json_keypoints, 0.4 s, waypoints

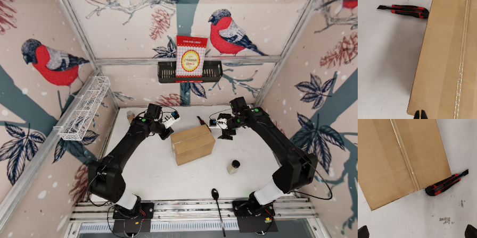R 352 -156 218, 31 40 -86, 94 -2 33, 92. L 345 108 215, 34 -54 -77, -85 -52 -1, 0. Camera -118 70 874, 64 0 -77, -2 -100 -1
{"right": {"points": [314.3, -204.7, 321.2, 298.6, -155.3, 199.2, 404.6, -157.3, 236.5]}, "left": {"points": [303.9, 173.1, 307.4, 336.2, 102.7, 215.1, 353.2, 113.2, 215.2]}}

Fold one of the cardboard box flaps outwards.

{"right": {"points": [331.1, -162.3, 326.5, 292.1, -138.1, 202.2, 399.1, -111.9, 224.6]}, "left": {"points": [304.1, 173.4, 311.9, 334.4, 100.3, 221.1, 351.7, 110.4, 221.0]}}
